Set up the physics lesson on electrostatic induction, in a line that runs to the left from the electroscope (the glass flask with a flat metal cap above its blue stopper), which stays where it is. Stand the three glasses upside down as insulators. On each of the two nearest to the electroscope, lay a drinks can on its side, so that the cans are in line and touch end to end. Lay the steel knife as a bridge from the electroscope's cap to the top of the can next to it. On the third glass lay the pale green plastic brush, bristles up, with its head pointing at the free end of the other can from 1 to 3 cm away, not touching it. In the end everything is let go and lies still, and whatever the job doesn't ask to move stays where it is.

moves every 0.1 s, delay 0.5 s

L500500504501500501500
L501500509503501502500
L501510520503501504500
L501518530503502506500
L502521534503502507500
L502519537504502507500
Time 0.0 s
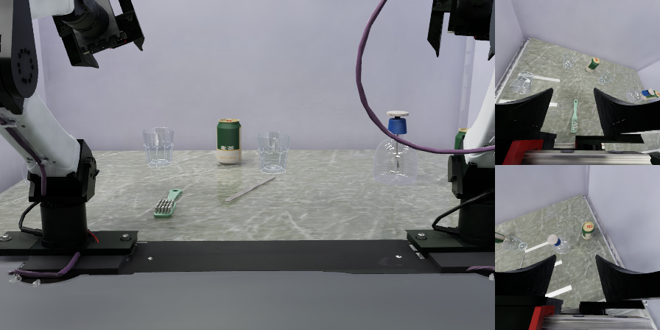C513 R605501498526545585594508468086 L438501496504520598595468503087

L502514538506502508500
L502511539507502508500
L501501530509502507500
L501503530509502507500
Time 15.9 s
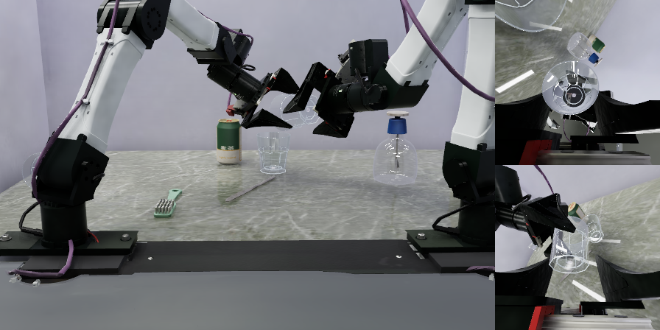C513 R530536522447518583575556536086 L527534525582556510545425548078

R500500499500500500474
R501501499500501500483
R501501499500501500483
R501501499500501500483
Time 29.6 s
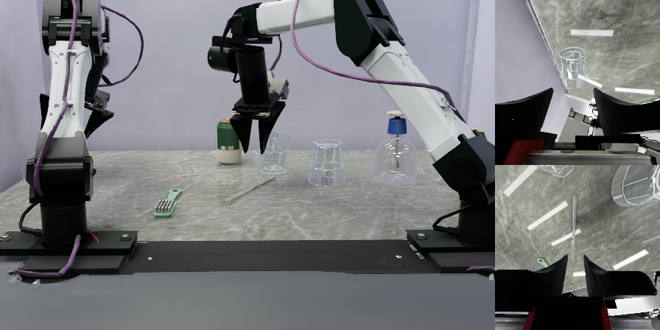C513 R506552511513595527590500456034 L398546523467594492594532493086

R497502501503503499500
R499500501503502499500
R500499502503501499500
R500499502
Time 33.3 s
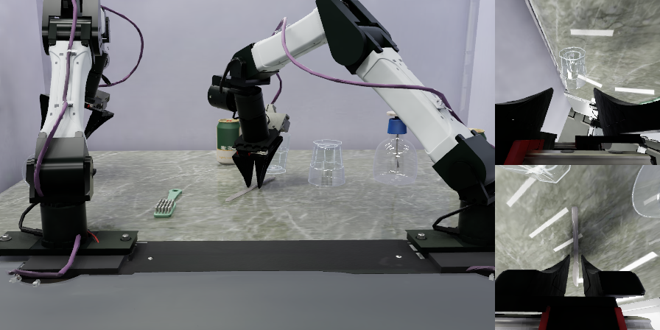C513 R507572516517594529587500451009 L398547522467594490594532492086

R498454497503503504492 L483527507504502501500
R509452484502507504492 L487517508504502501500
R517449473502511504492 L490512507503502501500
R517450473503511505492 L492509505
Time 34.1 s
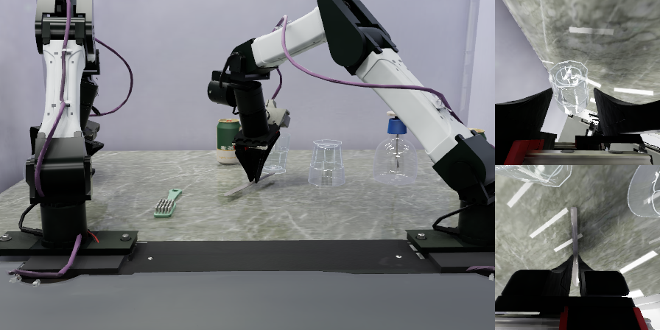C513 R509569514518594528585499448009 L393564520467594490595532495086

R525478471506515506492 L495505499
R522477476507514506492 L496505499
R525478481507515506492 L499504499
R528481485507516506492 L500504499
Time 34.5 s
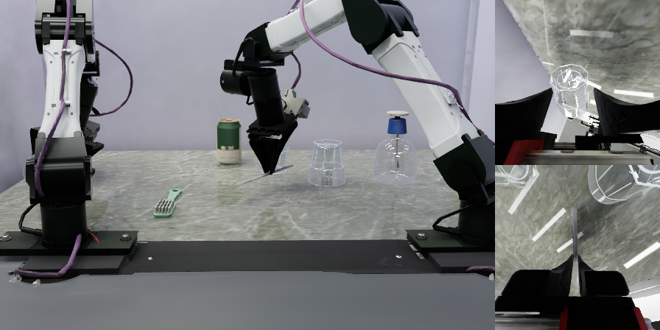C513 R518563505522595524579497439009 L392564520467594491594533495086

R533485485506516505492 L501504499
R536491487505516504492 L501504499499500500468
R536497490505517504492 L501503499499500500468
R526497493505513504492 L501503500499500500476
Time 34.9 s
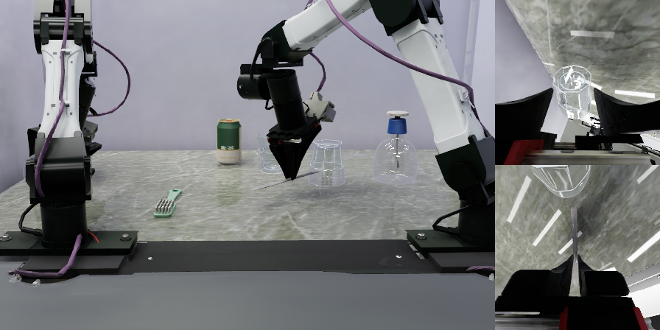C513 R527562496525595521571497430009 L391564520467594492594533494086

R517504495504510503492 L501503500499500500481
R507508498504507503492 L501502500499500500481
R502511499504505503492 L500493502501500500481
R502511499503504502492 L500483504503500500490
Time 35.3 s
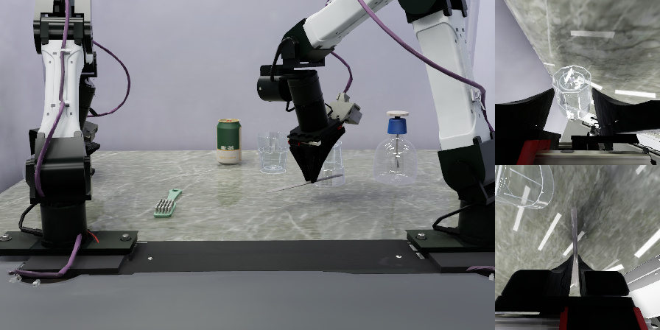C513 R537563491527594518562497422009 L391564520467594492594533494077

R500508501503503502492 L503473504505500500490
R499507501503503502492 L506463505507500500490
R500505500502502502492 L517457506514501500490
R500503500502502501492 L528451508521502500490
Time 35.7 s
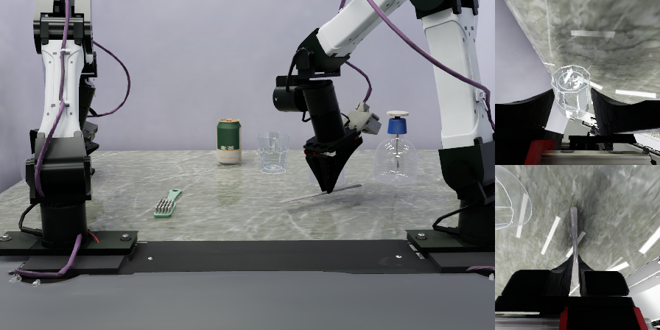C513 R543569488529594516556497417009 L391564520467594492594533493075

R501501499502502501492 L538448510527503501490
R501502499 L547450517532503500490
R501502499 L539461521529502500490
R501502499 L538469521529500499490
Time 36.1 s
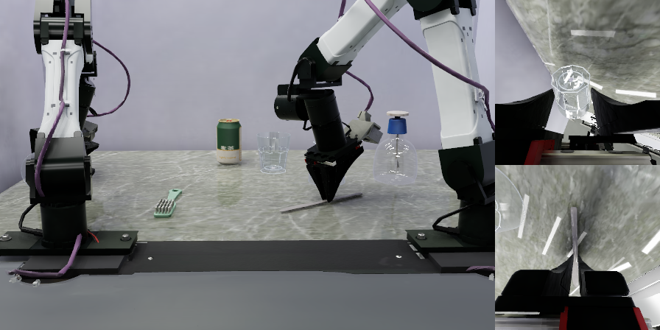C513 R543572488529594517555498416009 L391563520467594491594533493075

R501502499 L538472521528499498490
R502502499 L536473517527499498490
R501502499 L539467519529499498490
R501502499 L544463521531500498490
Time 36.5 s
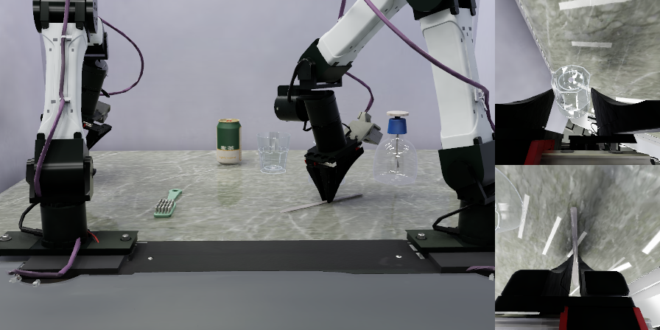C513 R543572488529594517555498416009 L403553519466594510594535494075

R501502499 L541465520530499498490
R501502499502502501534 L542465518531499498490
R502502499501502501534 L541465518532498498490
R501502499502502501530 L537466517530498498490
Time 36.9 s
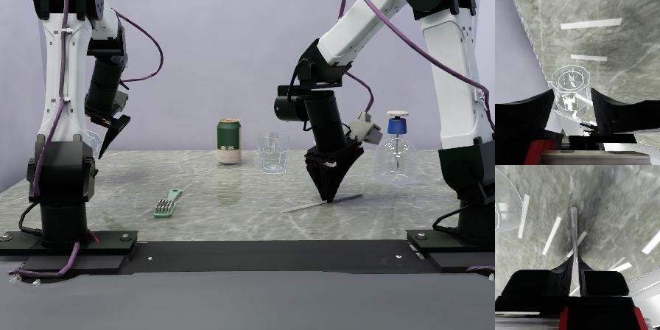C513 R543572488529594517555498416009 L413552521467591525594535497075

R497502504503502502500 L540463518532498497490
R497502504503502502500 L541462519533498496490
R497502505503502502500 L536464517531497496490
R495498506504502503500 L539462517532498495490
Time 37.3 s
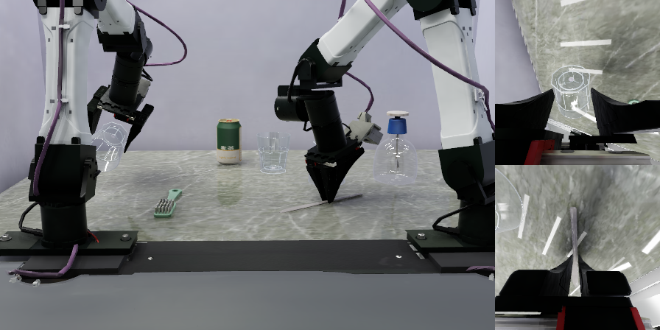C513 R544572487530594515555496416039 L426549522469585542594534499075

R493493508505502504500 L540460519534498495490
R493491508506502504500 L535462517532498495490
R492487508505502504500 L538460517533498494490
R494483505504501503500 L540457518534498492490
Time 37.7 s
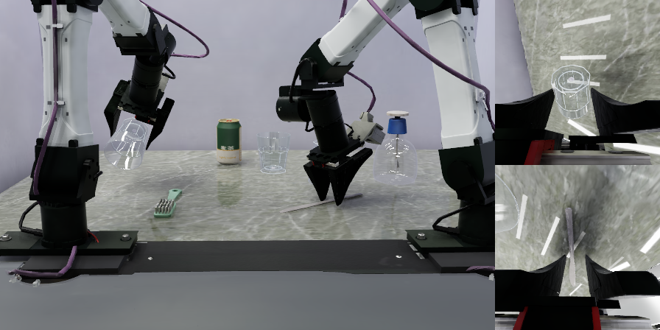C513 R544572487530594515555496416041 L439547522471576558594534502075

R496482503503501502500 L535457517532497492490
R495478503503501502500 L538456515533498491490
R495474503503501502500 L541454514534498490490
R495473502503500502500 L537456512532498490490
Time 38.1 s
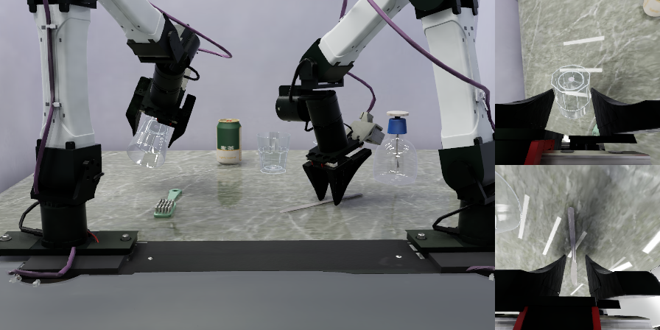C513 R543572488528594517554499416041 L449546523473566570594534503075

R497470500503499502500 L541457511531499489490
R498467499503499502500 L541459510531499488490
R498466499503499502500 L537464508528498489490
R502459504504495503500 L539469505527499489490
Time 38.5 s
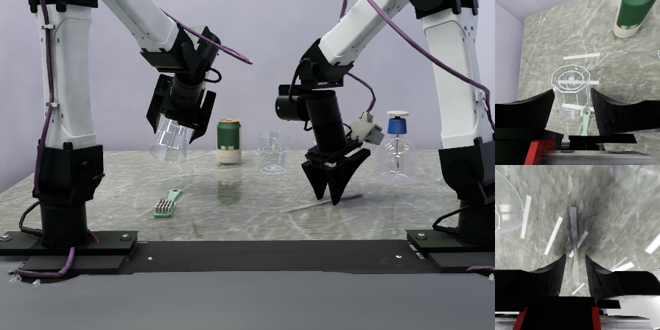C513 R543572488528595517553500415041 L460544525476552582594533506075

R507455506505491504500 L543469502526500489490
R510456506505490504500 L537469502524499489490
R517451510506486505500 L538471500523499488490
R521451510506482504500 L537473499522500487490
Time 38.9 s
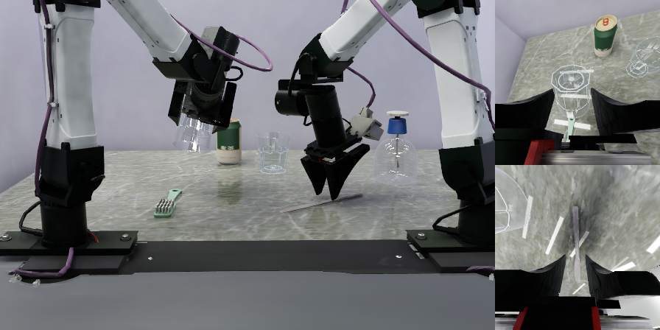C513 R542568489527595519553502415041 L474539526482533593596526510075

R522453510506481504500 L536475497521500487490
R523453509506479504500 L539480497519501487490
R522454509506477504500 L542482497518502486490
R522456508506476504500 L542482498517503485490
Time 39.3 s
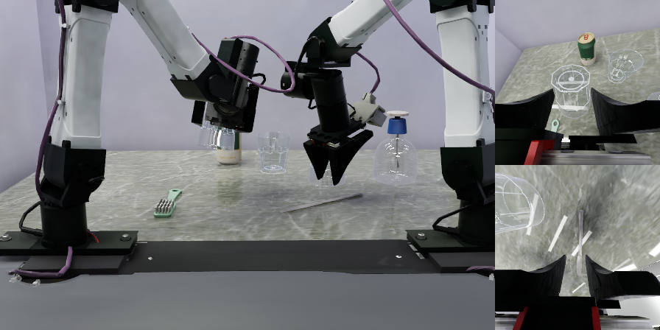C513 R544560492522595524557508418041 L487539525486518597597522509075

R519458508506477504500 L541484502515503484490
R514461507506478504500 L537483505513503484490
R509464507506480504500 L532483507510503485490
R506467506506482504500 L527484506509503487490
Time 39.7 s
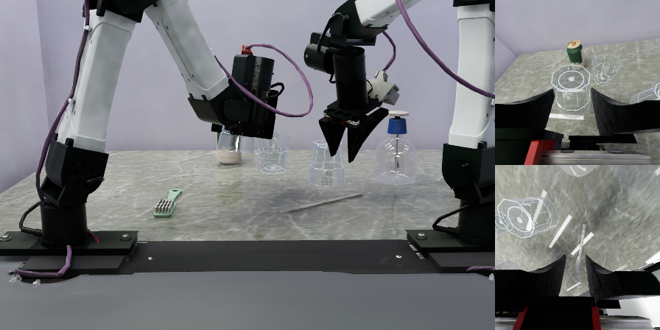C513 R553550496515594531567513427041 L497542523489508599598518509075

R504469505506485504500 L523483504507503488490
R501472504506487504500 L521484504506503489490
R499474503506489504500 L518484503505503490490
R499477503505491503500 L517484504505502490490
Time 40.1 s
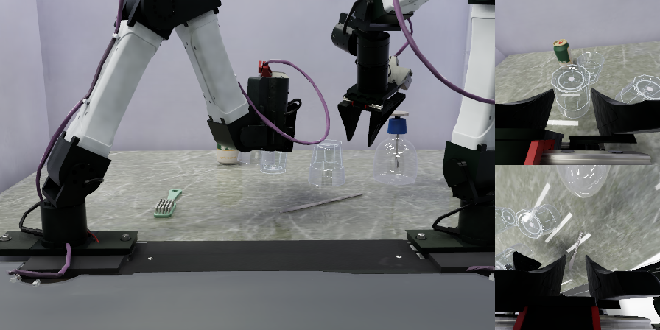C513 R560544499509594534577516438041 L507547524493502600599513507075

R499477503505492503500 L516485504505503490490
R499477504505493503500 L517486504505503490490
R499478503505493503500 L517486503505503490490
R499480502505494503500 L517484503505503489490
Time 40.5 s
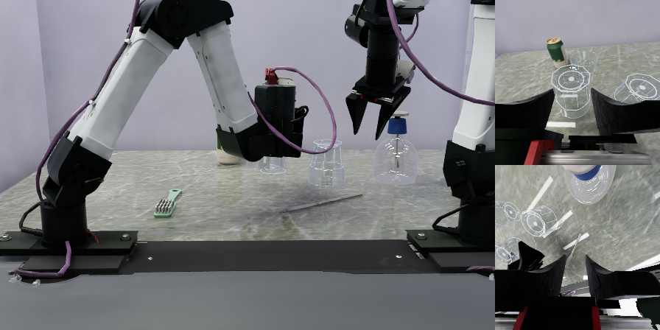C513 R562542500504594535582517445041 L511550524494501600599511506075

R498481501505495503500 L516481503505503489490
R497481501505496503500 L514478503505503489490
R496481501505496503500 L513477503505502489490
R496481501505496503500 L513477503505502489490
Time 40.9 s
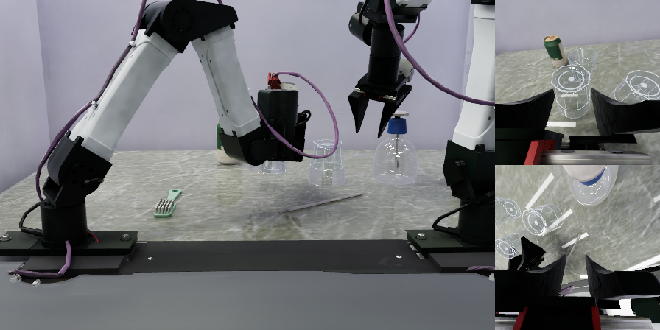C513 R563541501502594535584517448041 L511552525494502600599513506075

R496481501505496503500 L513477503505502489490
R497482501505497503500 L513477502505503490490
R498485501504498502500 L511479502505502491490
R499493500 L509483501504502493490
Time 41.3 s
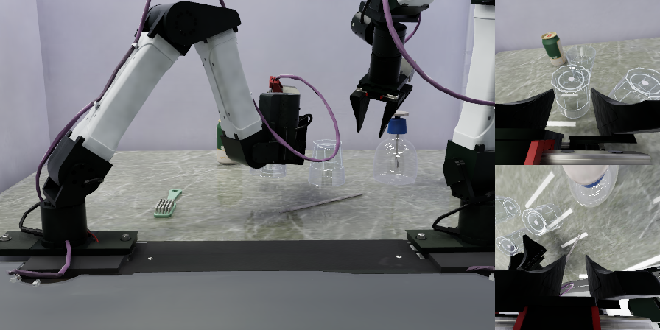C513 R564541501502594535584517449041 L512553525494502600599512506075

L506486501503502495490
R500504499 L503489501502501497490
R500504499 L501492500
R500503500 L500494500
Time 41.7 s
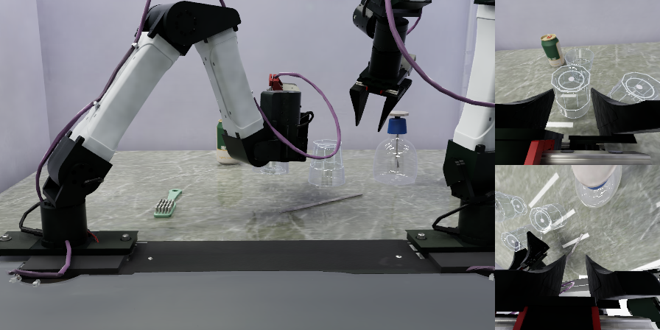C513 R563537501499592539585521452041 L513552525494501600599508505075

R500503500 L500494500
R500503500 L499495500
R500503500 L499497500
R500503500
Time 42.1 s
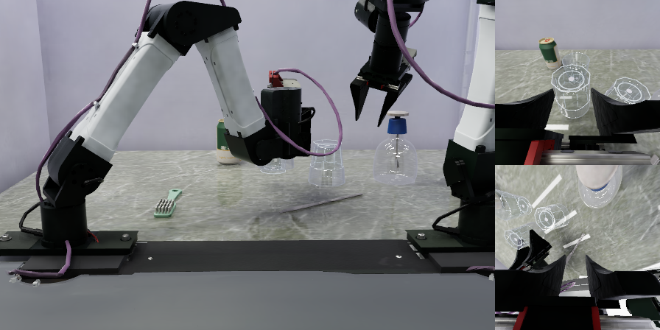C513 R563535501498592540586523453041 L515549526496499600600504504075

R500503500
R500502500 L499502500
L499502500
L499502500
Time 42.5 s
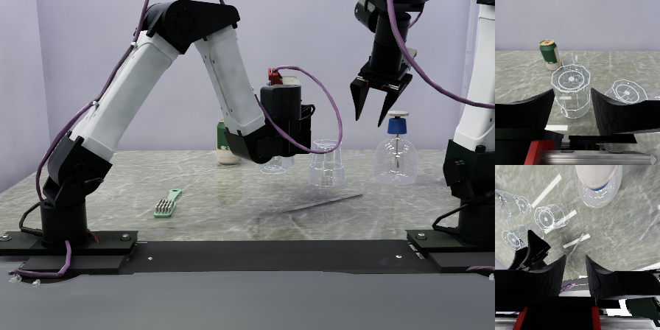C513 R563535501498592540586522453041 L516548526496498600600502504075

L499502500
L499502500
L499502500
L499502500
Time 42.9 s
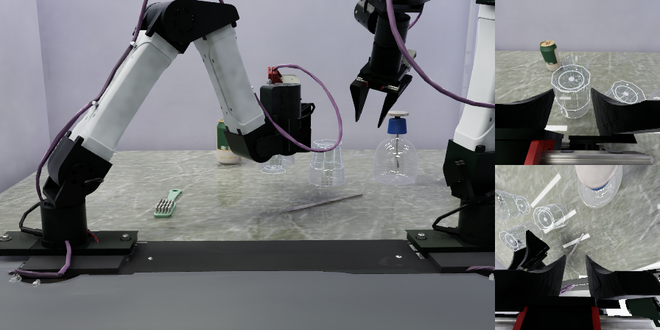C513 R563536501498592539586522453041 L516547526496498600600502504075

L500502500
R498496504502498501500 L500502499
R496491509505495502500 L500502499
R492490518507489502500 L499502500
R487489528509482503500 L499502500
R483488538511477504500 L499502500
R481488543513474505500 L500502499
R481488543514472506500 L500502499
R480486542515472506500
R480486540515472506540 L499502500
R479486539515472506540
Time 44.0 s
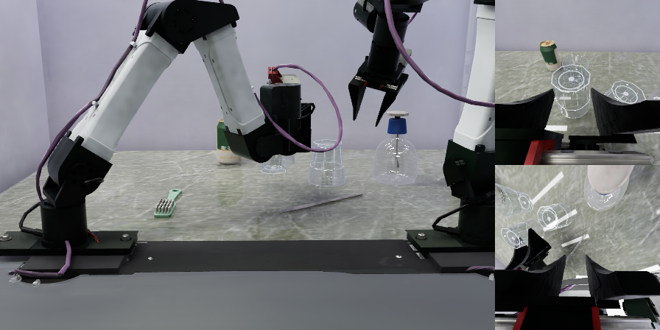C513 R561535504494591541589523461041 L516547526496498600600502504075

R480487537515472506534
R482487536515472507507
R483488534516472507500
R483488533516473507500
